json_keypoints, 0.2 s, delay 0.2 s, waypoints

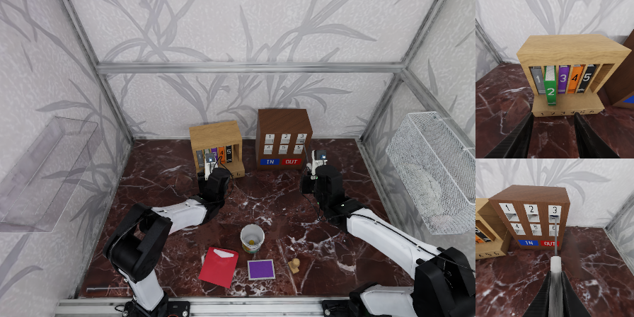R 397 -201 198, 91 0 -42, 2 -100 4, 16. L 444 154 143, 92 16 -36, 17 -99 -1, 57. Camera -119 59 889, 64 0 -77, -1 -100 0
{"right": {"points": [287.8, -200.5, 247.8, 396.7, -183.0, 197.2, 397.2, -218.6, 198.6]}, "left": {"points": [333.4, 134.8, 186.1, 450.2, 115.9, 142.6, 437.5, 191.5, 143.2]}}

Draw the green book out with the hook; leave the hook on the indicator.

{"right": {"points": [276.2, -204.9, 257.2, 383.7, -195.4, 203.8, 384.0, -215.7, 204.7]}, "left": {"points": [358.1, 136.4, 181.6, 476.1, 121.2, 140.2, 460.6, 196.6, 139.9]}}
